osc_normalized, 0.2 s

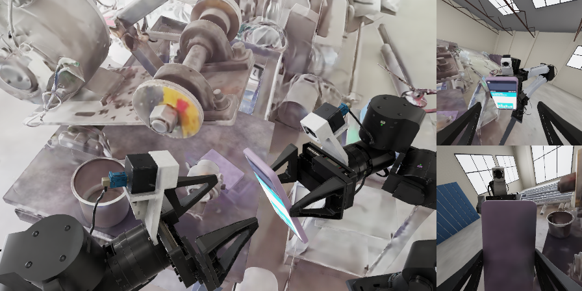R 101 -7 290, -29 96 -6, 90 25 -34, 76. L 68 84 334, 39 -91 14, -89 -33 32, 93. Camera -122 153 666, 64 -16 -75, -16 -98 8

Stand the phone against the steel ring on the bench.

[-0.058, 0.024, 0.024, 0.023, -0.004, 0.046, -0.28, -0.011, -0.010, -0.005, -0.011, -0.025, -0.010, -0.97]
